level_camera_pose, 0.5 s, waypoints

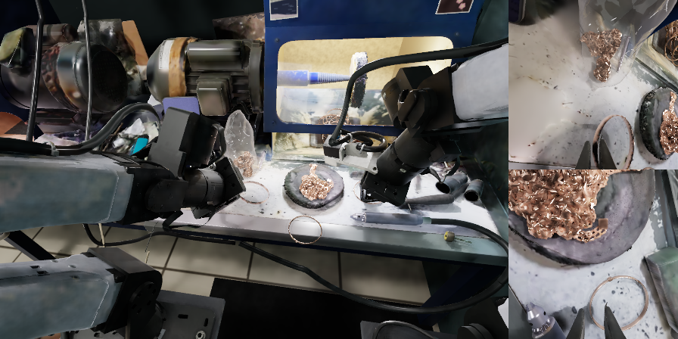R 179 402 325, -18 95 27, 52 -15 84, 15. L -71 386 339, 32 74 59, 85 -50 16, 6. Camera 430, -6 70 71, 100 9 0
R545601331482595527552485584015 L482597335532574559585450516006

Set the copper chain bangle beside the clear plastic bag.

R546603330482595527552486584015 L483599334533572560583448517002
